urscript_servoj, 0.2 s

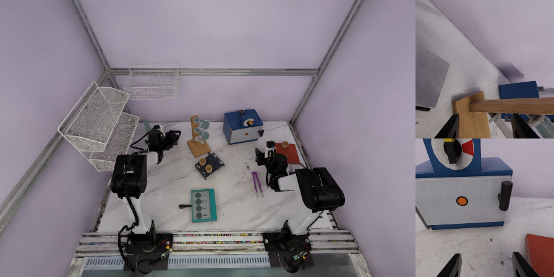R joints 4 100 28 60 -4 -1, 431 -256 105, 97 14 -22, 15 -99 1, 54. L joints 0 112 61 27 28 -53, 525 223 114, 81 -47 -35, 6 -53 85, 52. Camera -120 54 882, 63 -1 -78, -1 -100 1
servoj([0.0619, 1.7382, 0.4854, 1.0400, -0.0747, -0.0115]) # right
rq_move(105) # right
servoj([0.0013, 1.9634, 1.0689, 0.4778, 0.4823, -0.9179]) # left
rq_move(111) # left

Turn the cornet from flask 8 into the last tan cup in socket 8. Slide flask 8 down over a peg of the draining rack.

servoj([-0.0824, 1.8253, 0.5384, 1.1228, -0.0552, 0.0023]) # right
rq_move(104) # right
servoj([-0.0073, 1.9783, 1.0486, 0.6533, 0.2267, -0.6996]) # left
rq_move(112) # left
